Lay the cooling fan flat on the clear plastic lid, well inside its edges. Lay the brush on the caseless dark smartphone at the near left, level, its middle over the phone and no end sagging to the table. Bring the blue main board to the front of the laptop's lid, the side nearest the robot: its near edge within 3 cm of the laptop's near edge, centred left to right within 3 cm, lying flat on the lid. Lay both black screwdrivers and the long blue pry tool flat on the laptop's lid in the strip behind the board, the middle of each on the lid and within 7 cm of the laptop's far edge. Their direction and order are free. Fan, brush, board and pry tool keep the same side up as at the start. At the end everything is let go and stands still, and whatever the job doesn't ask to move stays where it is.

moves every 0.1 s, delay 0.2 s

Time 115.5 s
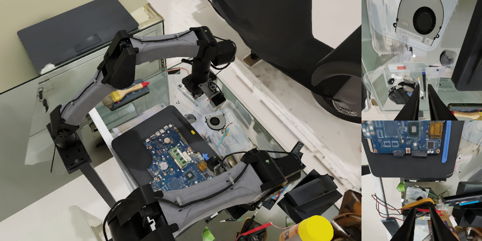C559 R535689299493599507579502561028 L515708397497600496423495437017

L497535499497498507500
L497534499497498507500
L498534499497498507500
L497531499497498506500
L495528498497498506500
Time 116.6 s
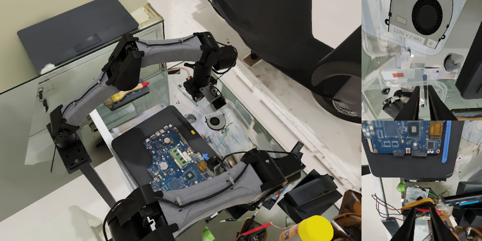C559 R535689299493599507579502561028 L515714397494600494423491437017

L498505500
L498505500
L498505500
L498505500
L498506500
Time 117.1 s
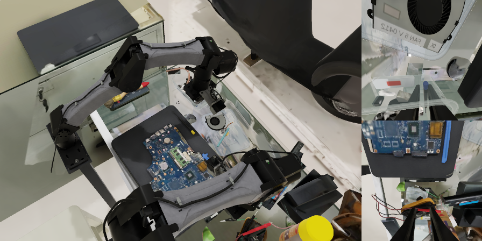C559 R535689299493599507579502561028 L515717396491599492425488435017

L498507500
L498507500500500501492
L498507500500500501492
L497507500
L497506500
L497506500
L497506500
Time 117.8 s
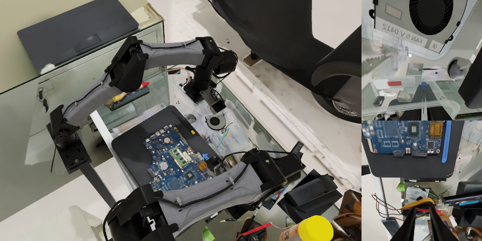C559 R535689299493599507579502561028 L515718397491599493425489435009

L497506500499500501491
L497506500499500502491
L497506500499500502493
L497506500499500501493
L497506500499500501493
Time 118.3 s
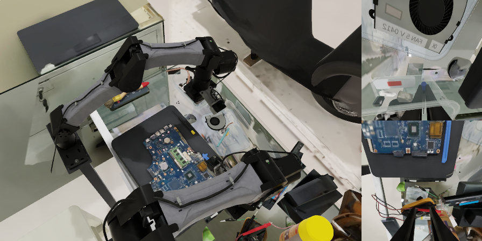C559 R535689299493599507579502561028 L515718397491599493425489435008

L497506500
L497506500
L497506500
L497506500
L497506500
L497506500
L497506500
L497506500
L498501500500500501493
L498496500500500499493
L499491500
L499487500501500498493
L500482500501500496493
L501477501502500495493
L502472502502500494493
L505467503503500492493
L506460503503500491493
L506453503504500489493
L507445504505500487493
